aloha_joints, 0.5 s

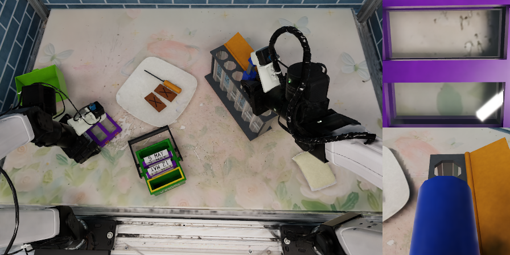R joints 22 81 38 15 -9 -4, 369 -126 151, 74 47 -48, 53 -85 -1, 25. L joints 12 86 37 -32 13 54, 248 322 14, 19 -18 -96, -69 -72 0, 81. Camera 14 -2 709, 38 3 -93, 3 -100 -3
[0.218, 1.495, 0.648, -0.559, 0.229, 0.949, 0.88, 0.391, 1.417, 0.659, 0.258, -0.152, -0.071, 0.27]

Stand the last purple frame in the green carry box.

[0.253, 1.426, 0.653, -0.601, 0.321, 1.000, 0.89, 0.391, 1.417, 0.659, 0.258, -0.152, -0.071, 0.27]
